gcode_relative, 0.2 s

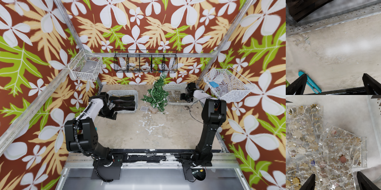R 513 -367 39, 38 -9 -92, -22 -98 1, 71. L 285 338 98, -1 1 -100, -25 -97 0, 90. Camera -47 67 800, 63 0 -78, 0 -100 0

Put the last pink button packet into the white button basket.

T1 G91 G1 X-0.3 Y0.3 Z3.0 A-0.1 B-0.2 C0.0 S71.2
T2 G91 G1 X0.0 Y0.0 Z0.0 A0.0 B0.0 C0.0 S90.5
